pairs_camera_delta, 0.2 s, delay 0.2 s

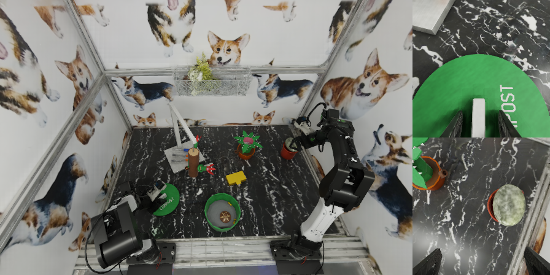R 468 31 887, -19 27 94, 92 -28 27, 93. L -224 306 890, 52 11 85, 68 54 -49, 42. Camera 893, -1 -66 -75

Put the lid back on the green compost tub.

R: position x=+0 y=+0 z=+0 rotation rx=+0.0 ry=-0.1 rz=+0.0 grip=+1 | L: position x=+0 y=+0 z=+0 rotation rx=+0.1 ry=+0.0 rz=+0.1 grip=-19
